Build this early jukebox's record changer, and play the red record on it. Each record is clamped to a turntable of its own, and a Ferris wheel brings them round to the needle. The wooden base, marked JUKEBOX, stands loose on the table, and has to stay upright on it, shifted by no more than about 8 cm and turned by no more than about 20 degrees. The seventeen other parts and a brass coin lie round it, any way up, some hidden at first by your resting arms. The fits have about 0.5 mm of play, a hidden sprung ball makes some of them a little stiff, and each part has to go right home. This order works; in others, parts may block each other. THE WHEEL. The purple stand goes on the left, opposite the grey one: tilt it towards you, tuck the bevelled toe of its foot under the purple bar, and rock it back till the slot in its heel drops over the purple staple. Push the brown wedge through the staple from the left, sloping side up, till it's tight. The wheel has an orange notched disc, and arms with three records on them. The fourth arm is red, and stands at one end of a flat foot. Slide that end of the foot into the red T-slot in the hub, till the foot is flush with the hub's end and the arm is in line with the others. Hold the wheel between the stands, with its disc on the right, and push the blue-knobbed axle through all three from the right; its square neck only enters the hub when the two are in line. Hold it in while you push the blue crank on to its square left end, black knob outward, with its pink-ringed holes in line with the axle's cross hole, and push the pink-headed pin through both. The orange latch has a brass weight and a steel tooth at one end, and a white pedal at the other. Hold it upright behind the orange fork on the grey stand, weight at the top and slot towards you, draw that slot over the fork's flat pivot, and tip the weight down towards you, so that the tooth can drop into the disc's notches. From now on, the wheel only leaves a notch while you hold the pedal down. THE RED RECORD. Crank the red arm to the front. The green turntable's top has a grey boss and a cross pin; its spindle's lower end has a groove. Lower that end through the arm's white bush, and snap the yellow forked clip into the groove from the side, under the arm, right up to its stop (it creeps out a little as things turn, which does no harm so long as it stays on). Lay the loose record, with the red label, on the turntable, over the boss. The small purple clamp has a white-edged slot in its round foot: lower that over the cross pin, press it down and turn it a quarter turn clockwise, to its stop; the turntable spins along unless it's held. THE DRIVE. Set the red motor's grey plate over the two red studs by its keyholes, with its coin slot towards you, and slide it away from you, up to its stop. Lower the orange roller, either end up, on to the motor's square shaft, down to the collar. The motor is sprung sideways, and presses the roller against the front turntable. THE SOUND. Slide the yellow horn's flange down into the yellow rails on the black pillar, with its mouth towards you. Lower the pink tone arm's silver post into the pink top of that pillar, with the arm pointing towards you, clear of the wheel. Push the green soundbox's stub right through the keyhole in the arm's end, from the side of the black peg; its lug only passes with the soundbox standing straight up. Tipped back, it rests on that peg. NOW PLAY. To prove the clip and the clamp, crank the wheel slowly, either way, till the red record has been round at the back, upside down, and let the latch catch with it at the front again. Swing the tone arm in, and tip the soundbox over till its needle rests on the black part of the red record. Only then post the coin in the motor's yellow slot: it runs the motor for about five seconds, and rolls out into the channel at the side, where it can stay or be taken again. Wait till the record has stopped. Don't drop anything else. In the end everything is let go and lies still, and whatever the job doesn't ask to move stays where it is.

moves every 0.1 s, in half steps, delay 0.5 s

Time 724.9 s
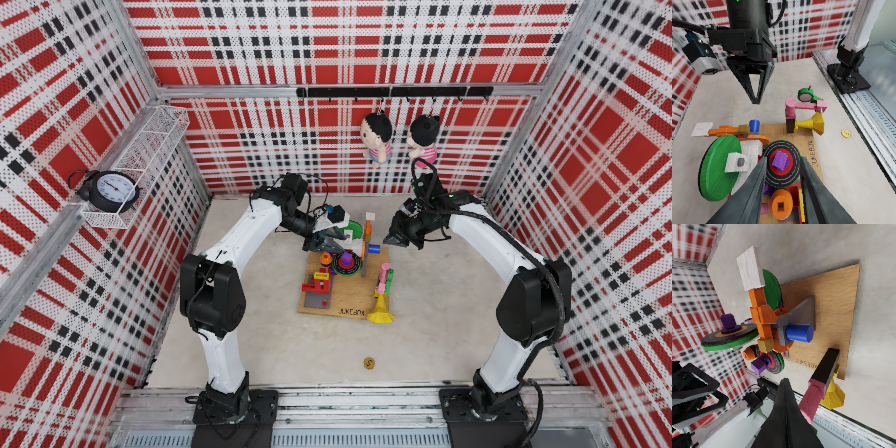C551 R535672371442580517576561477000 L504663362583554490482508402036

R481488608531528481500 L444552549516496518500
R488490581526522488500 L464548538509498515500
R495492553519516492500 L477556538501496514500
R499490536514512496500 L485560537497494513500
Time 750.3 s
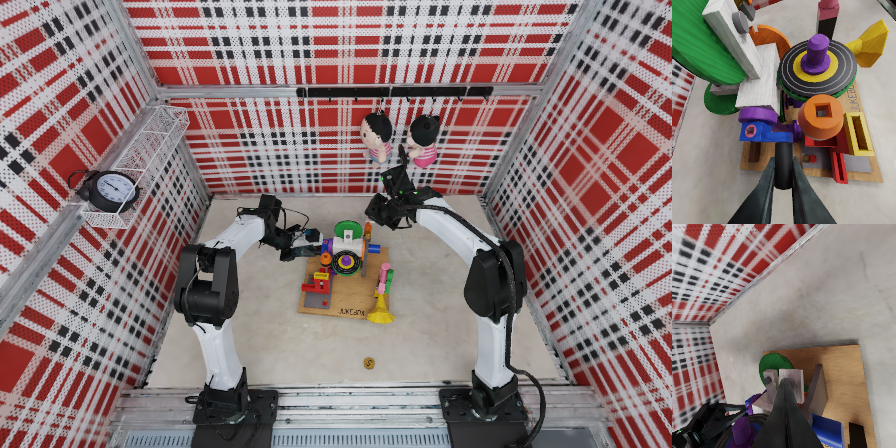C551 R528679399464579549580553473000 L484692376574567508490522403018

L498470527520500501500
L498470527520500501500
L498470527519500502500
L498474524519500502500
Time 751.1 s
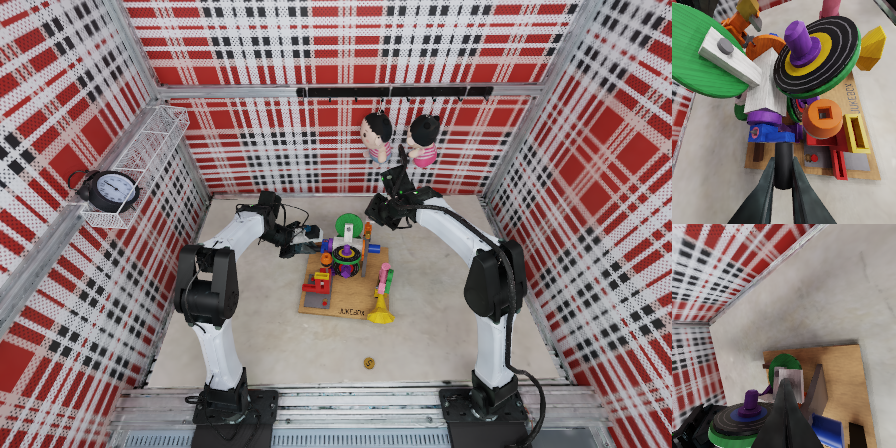C551 R528679399464579549580553473000 L484689377574567508490523403018

L499496504
L497498503
hold
hold
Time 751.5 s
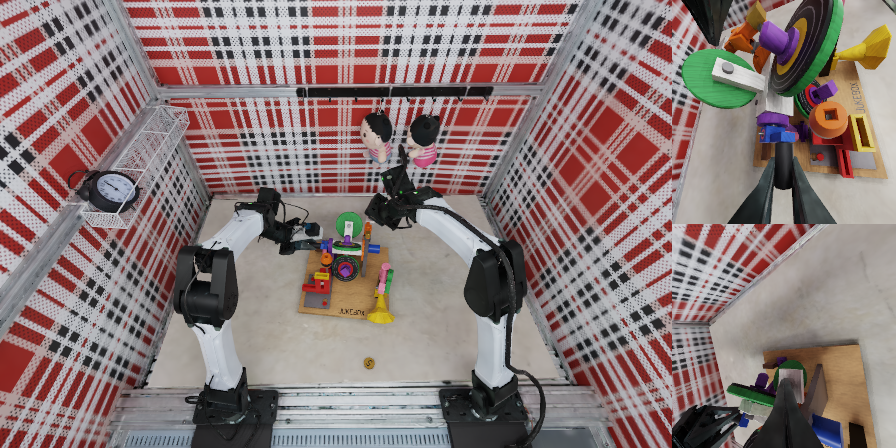C551 R528679399464579549580553473000 L484687378573567511490527404018

L501502496
L501502496
L501502496
L500504497
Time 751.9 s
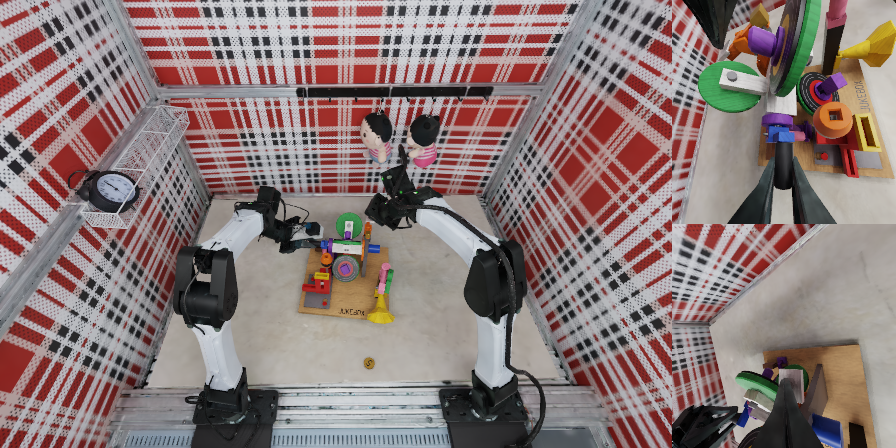C551 R528679399464579549580553473000 L484686379573567513489530405018

L500502497
L500502497
L501502496
L501504496
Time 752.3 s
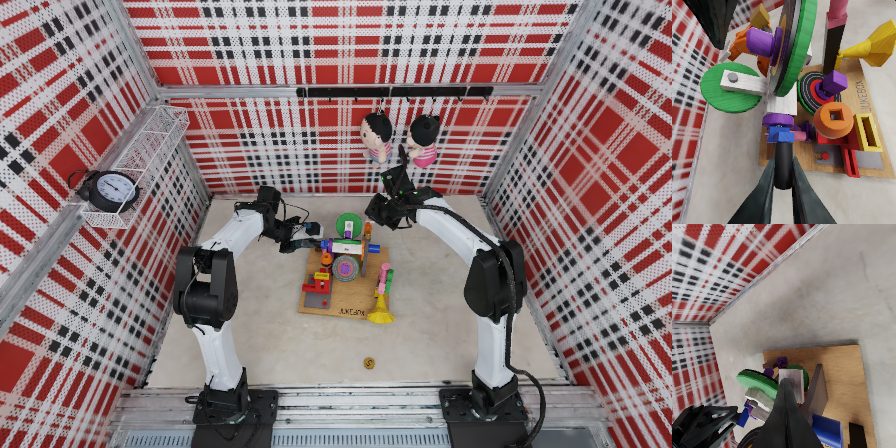C551 R528679399464579549580553473000 L484686379573567513489530405018

L501502496
hold
hold
hold
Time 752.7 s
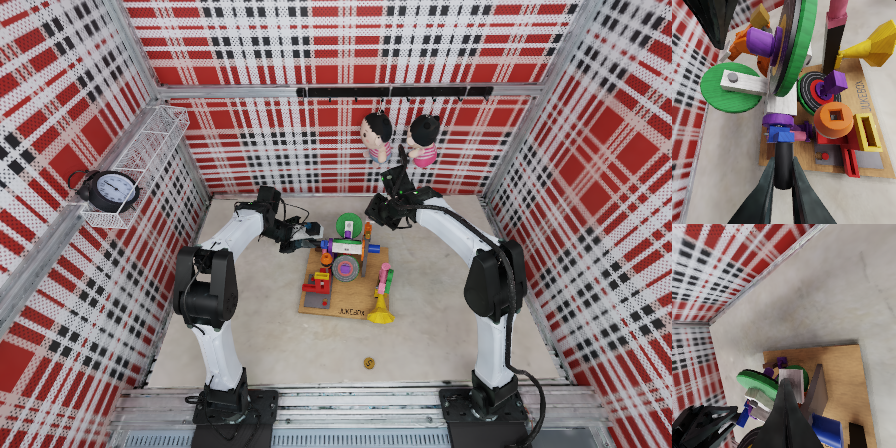C551 R528679399464579549580553473000 L484686379573567513489530405018

hold
hold
hold
hold
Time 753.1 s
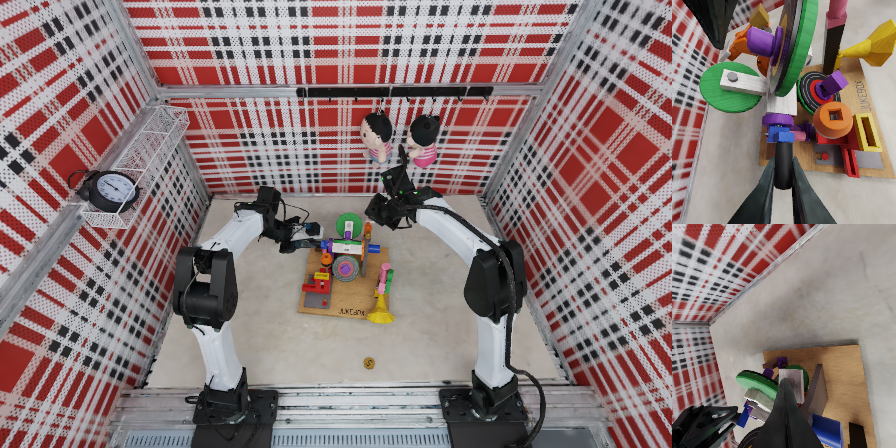C551 R528679399464579549580553473000 L484686379573567513489530405018

hold
hold
hold
hold
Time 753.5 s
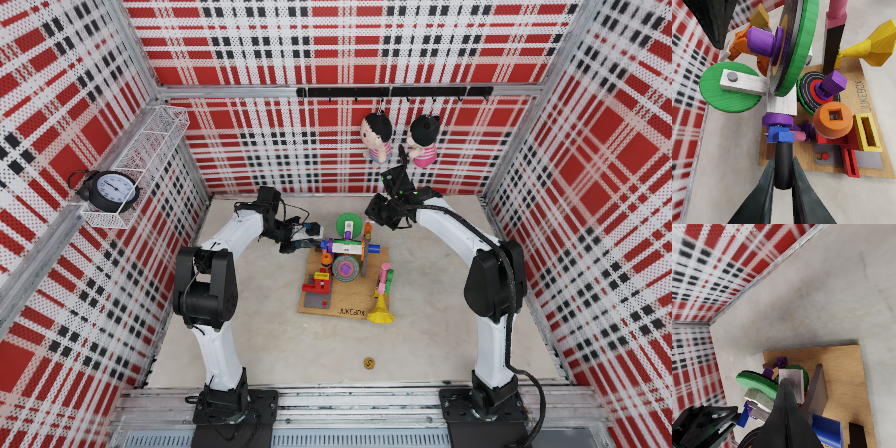C551 R528679399464579549580553473000 L484686379573567513489530405018

hold
hold
hold
hold
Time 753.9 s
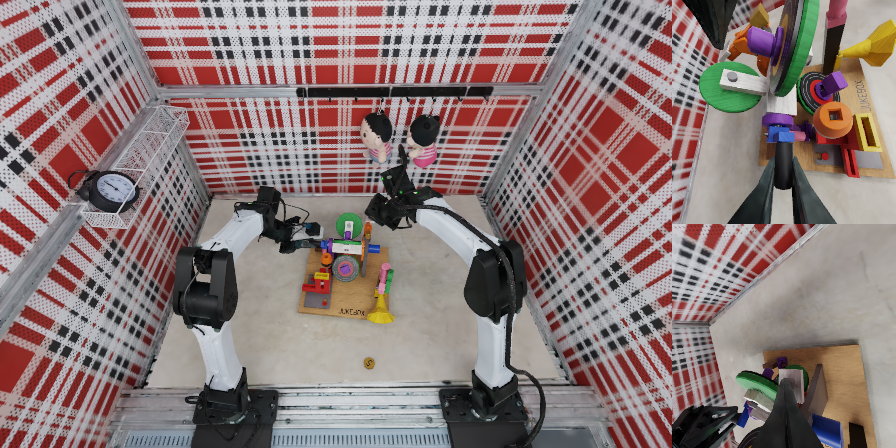C551 R528679399464579549580553473000 L484686379573567513489530405018

hold
hold
hold
hold
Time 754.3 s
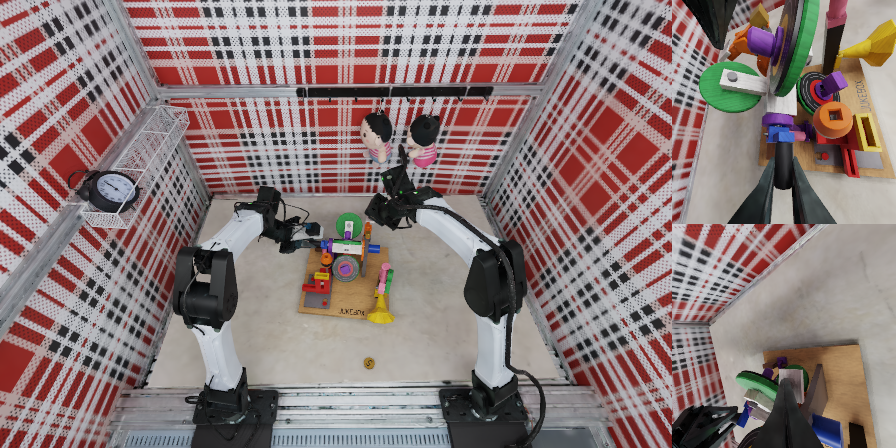C551 R528679399464579549580553473000 L484686379573567513489530405018

hold
hold
hold
hold
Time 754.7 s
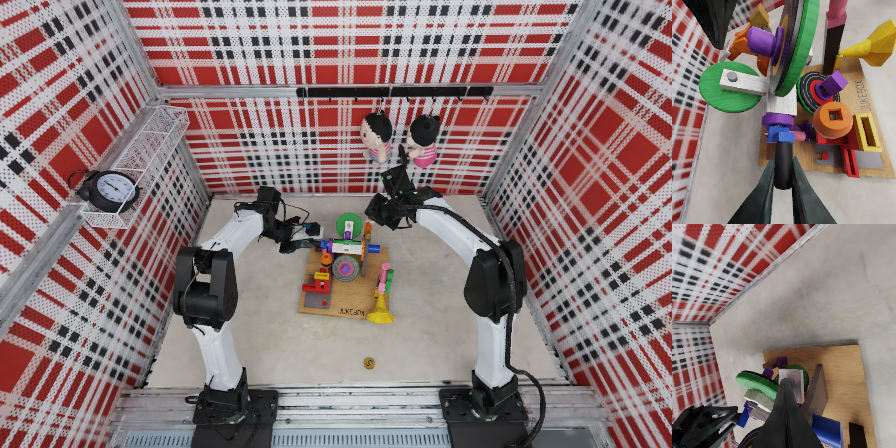C551 R528679399464579549580553473000 L484686379573567513489530405018

hold
hold
hold
R501492498
R501486498
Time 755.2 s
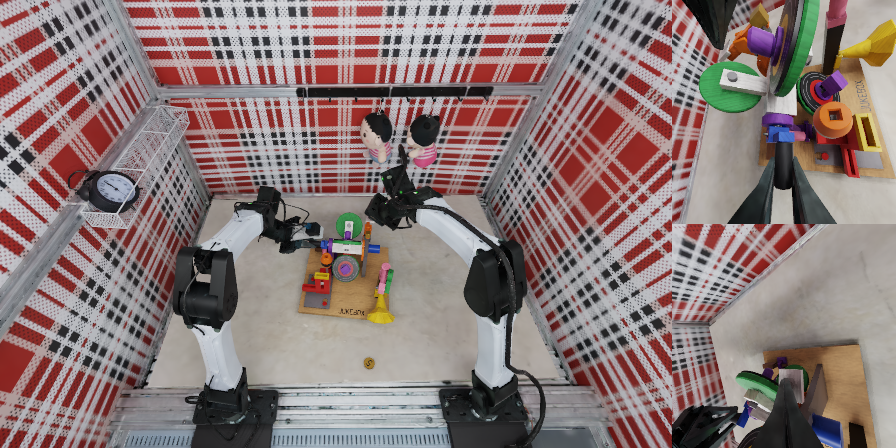C551 R528679399464579549580553473000 L484686379573567513489530405018

R501474498
R503464500
R502444501
R504434501
R503452500
R504478498
R505502497495500496500
R504504498
hold
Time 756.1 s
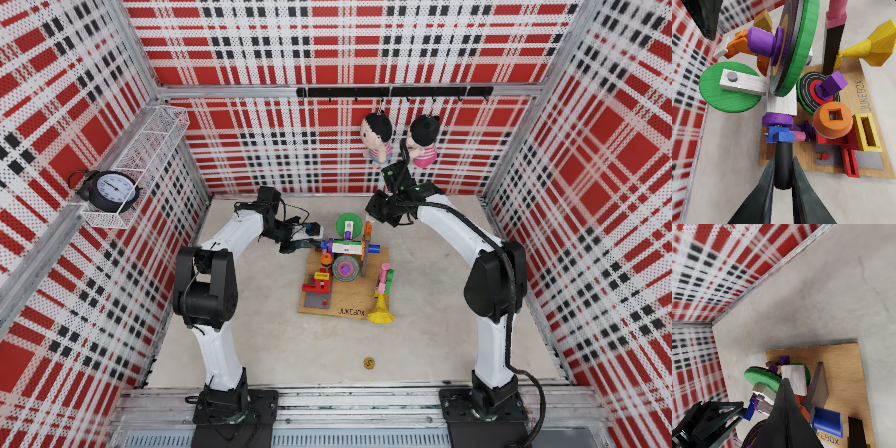C551 R528673399464579549580554473000 L484686379573567513489530405018

R501494506
R501494506
R499494504
hold
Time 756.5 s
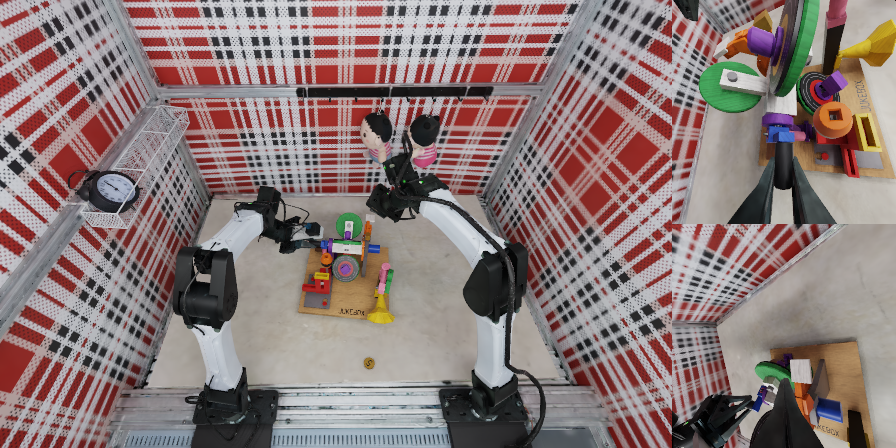C551 R528670398464579549580553473000 L484686379573567513489530405018

hold
hold
hold
hold
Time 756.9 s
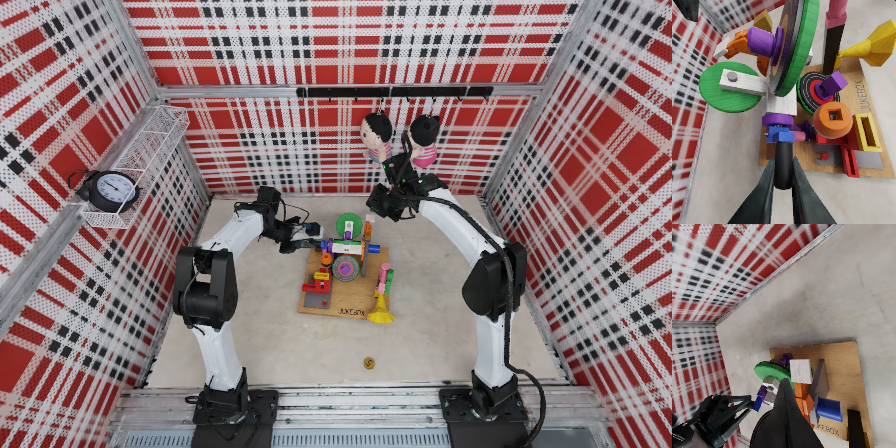C551 R528669398464580549580553473000 L484686379573567513489530405018

L499498504497500500500
L499496507
L501494511
L501492514
L503490515
L502490517503500500500
L502490520
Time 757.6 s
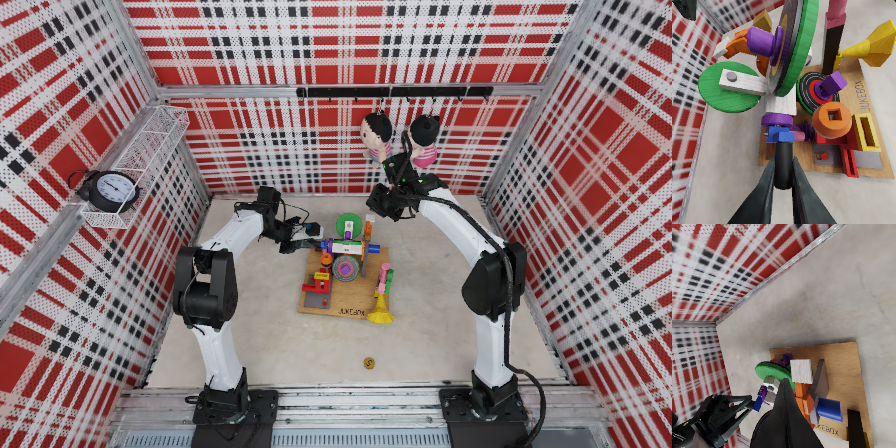C551 R528669399464580549580553473000 L484686379573567513489530405018

L502488523
L502488525
L501488527
L501488527
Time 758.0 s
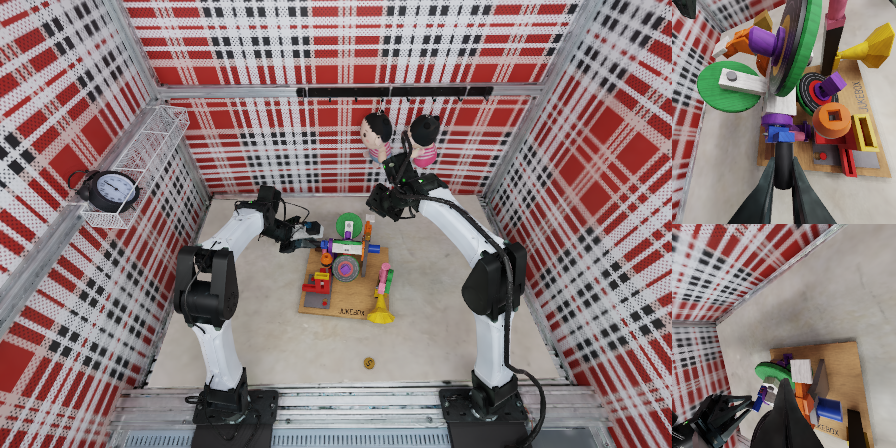C551 R528669399464580549580553473000 L484686379573567512489528405018

L503490528507500501500
L503490528507500501500
L501492530507498501500
L500492531507498501500
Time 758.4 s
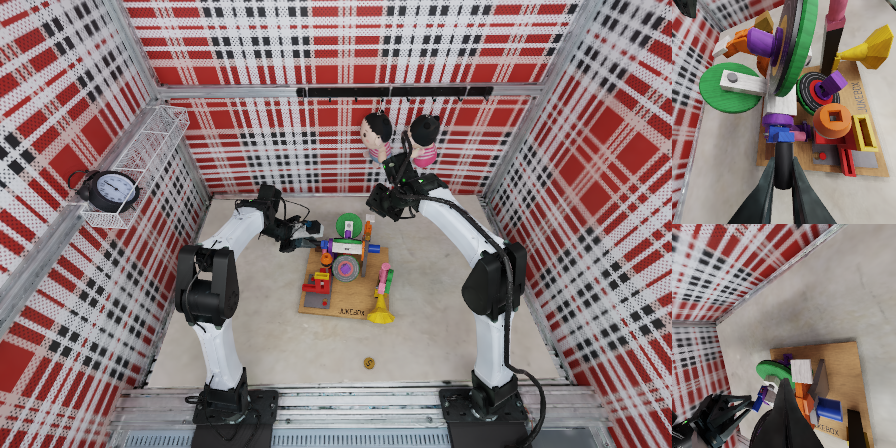C551 R528669399464580549580553473000 L484686379573568511489527404018

L502494533506498502500
L500494534506500502500
L500496534506498502500
L500498534506498502500
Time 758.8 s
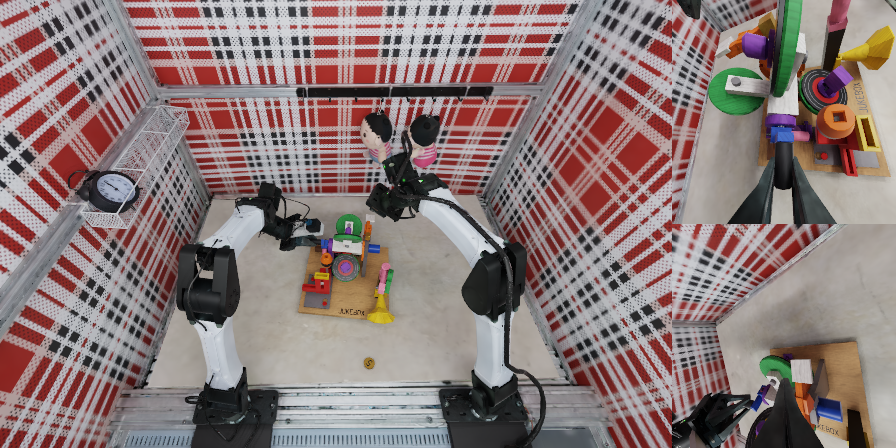C551 R528669399464580549580553473000 L484685380573568511489527404018

L500500531506498502500
L500500531506498502500
L499500530507498501500
L500500528509498502500
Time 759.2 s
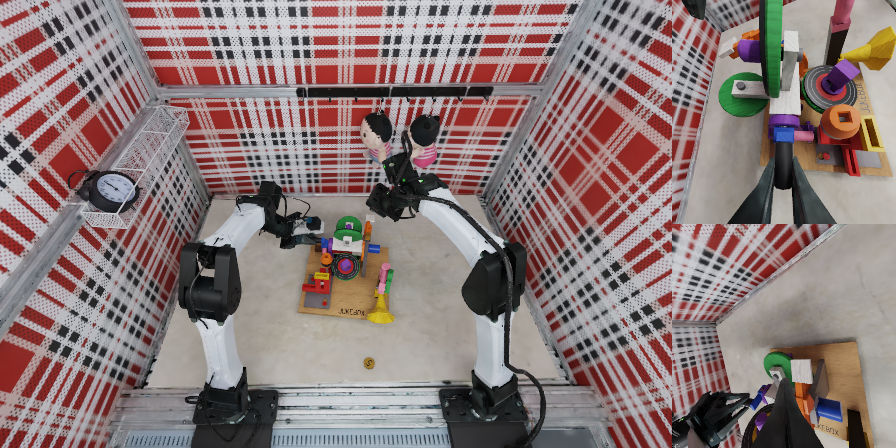C551 R528669399464580549580553473000 L485685382573568510489526404018

L500500528509498502500
L500500528509498502500
L500500528509498502500
L499500523509498502500
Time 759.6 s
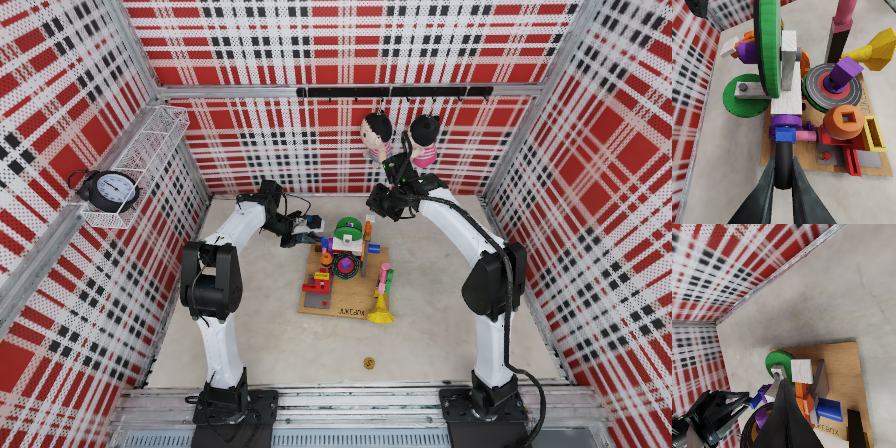C551 R528669399464580549580553473000 L485684382573568510489525404018

L499500520507498501500
L499500517507500501500
L499500517507500501500
L499500514507500501500
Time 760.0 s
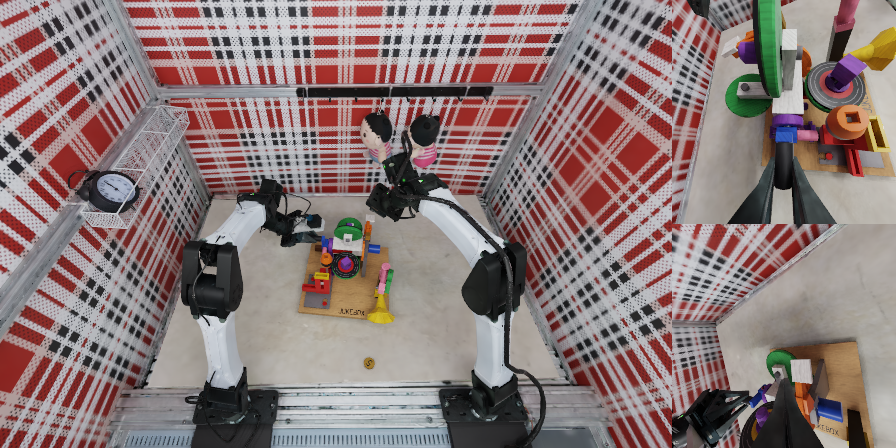C551 R528669399464580549580553473000 L485685383573568510489526404018

L498500506
L497500503
L497500503
L499500502503500500500
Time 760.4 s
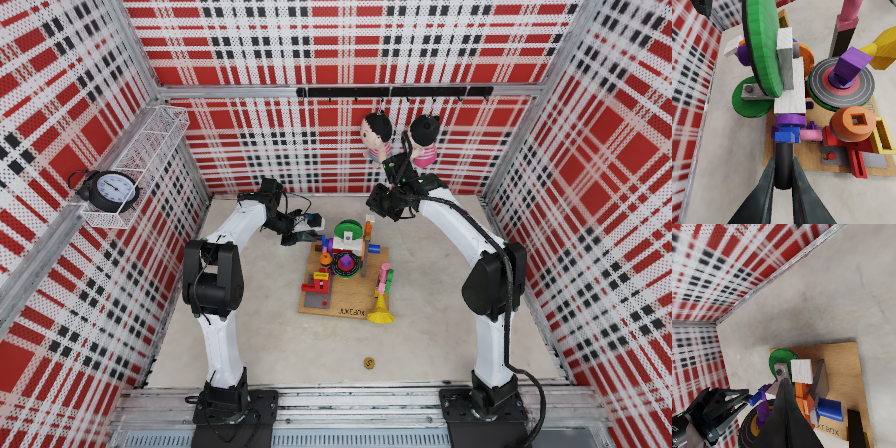C551 R528669399464580549580553473000 L485685385573568511489527404018

L500500500500500500500
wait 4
L500500500500500500516
L500500500501500498516
L499502494497500500509
L499506486492500501500
L499504486493500499500
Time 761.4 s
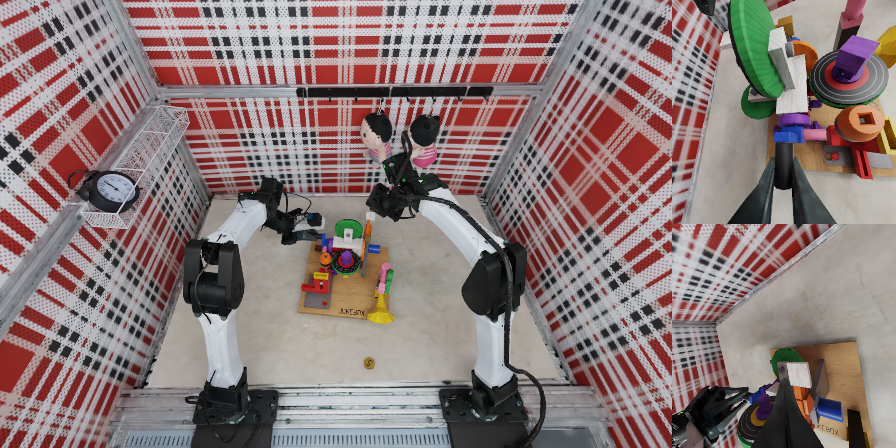C551 R528669399464580549580553473000 L485685385573568511489527404018

L499504486493500499500
L499504486493500499500
L499504486493500499500
L500504487493500499500
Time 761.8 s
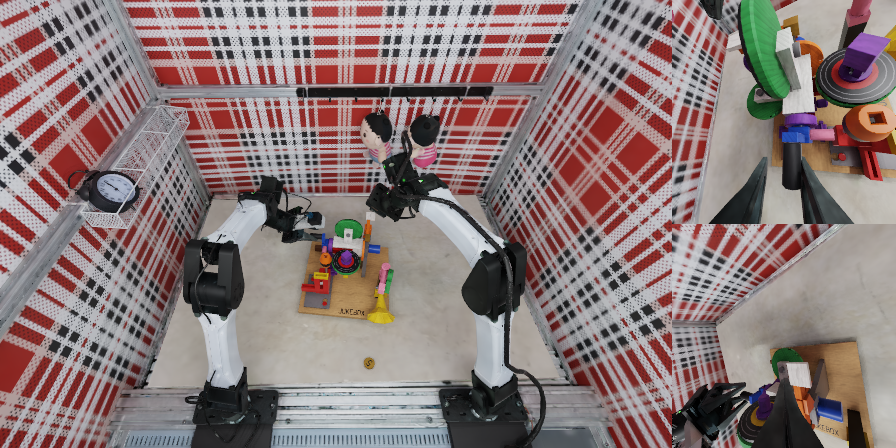C551 R528669399464580549580553473000 L485684387573567514489531406034

L499504489493500499500
L499504489494500501500
L499504489
L499504492
L499502492
L499500494
L501500496
hold
